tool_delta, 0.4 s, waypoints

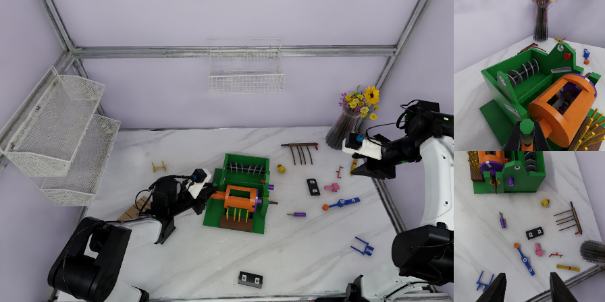R 364 584 439, -42 85 33, 26 -23 94, 43. L -42 740 458, 76 26 60, 61 3 -79, 12. Camera 878, 0 77 64, 100 0 0

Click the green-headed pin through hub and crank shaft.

R500500500500500500501 L490500503500499499488
